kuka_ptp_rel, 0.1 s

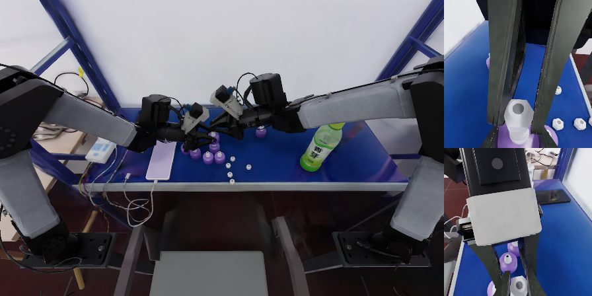R joints 44 112 68 15 -35 -18, 311 31 139, 12 91 -40, 99 -13 1, 16. L joints -35 112 50 35 43 19, 311 37 92, 13 -94 -33, -99 -14 0, 32. Camera -83 4 550, 60 0 -80, 0 -100 -1

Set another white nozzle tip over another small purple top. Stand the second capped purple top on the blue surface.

R: PTP_REL {A1 -0.01, A2 0.07, A3 0.00, A4 0.00, A5 -0.01, A6 0.00}
R: GRIP(10.1)
L: GRIP(27.3)
